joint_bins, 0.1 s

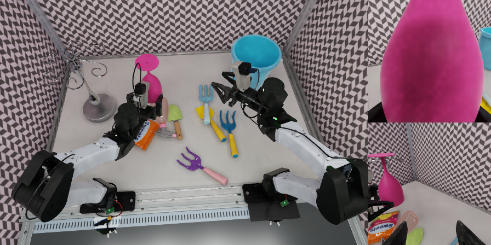R joints 16 62 36 25 -30 1, 327 -122 285, 69 72 -3, 72 -69 -4, 60. L joints -33 72 26 37 -13 -1, 348 125 195, 93 -34 -16, -35 -94 -1, 81. Camera -154 23 874, 48 -2 -88, -6 -100 -1

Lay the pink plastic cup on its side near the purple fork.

131 132 135 125 123 127 164 130 131 131 128 137 129 194
